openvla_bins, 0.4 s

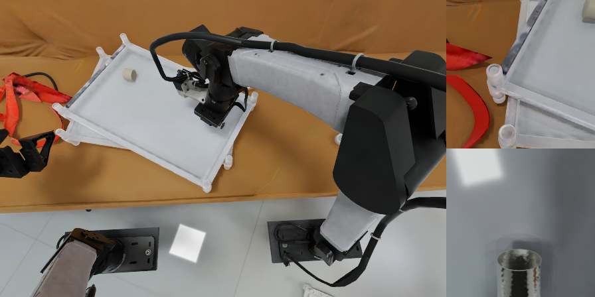R -30 -79 557, -19 29 94, 51 -79 35, 18. L -403 -27 425, 4 -58 81, 100 7 0, 91. Camera 567, 4 -36 -93

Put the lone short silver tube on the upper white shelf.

126 133 136 126 130 127 0 128 128 128 128 128 128 255
